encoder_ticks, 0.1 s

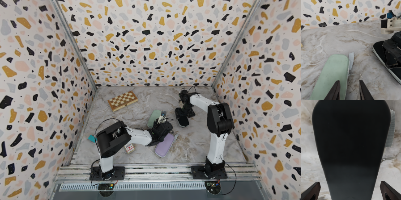R joints 14 117 86 -59 0 7, 369 -208 49, 0 0 -100, 14 -99 0, 91. L joints -63 106 52 21 -45 -23, 313 -37 118, 91 -20 -37, -21 -98 -1, 29. Camera -145 62 870, 64 -2 -77, -1 -100 1
2212,3381,3025,1376,2045,2130,91,1335,3252,2638,2291,1533,1791,29

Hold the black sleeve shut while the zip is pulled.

2211,3382,3011,1381,2045,2128,92,1335,3252,2638,2290,1533,1791,28
